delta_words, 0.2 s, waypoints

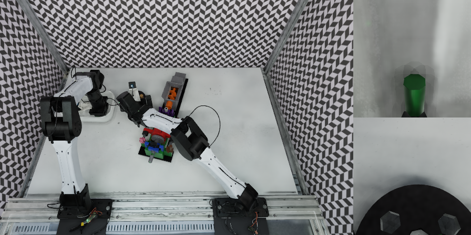R -196 846 624, -14 52 84, 99 0 17, 104. L -347 864 534, 1 100 -8, 0 8 100, 5. Camera 880, 1 85 52, 100 -1 0

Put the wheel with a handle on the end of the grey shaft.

R up 4 away 1 tipaway 0 open 1 L right 0 tipaway 0 close 5
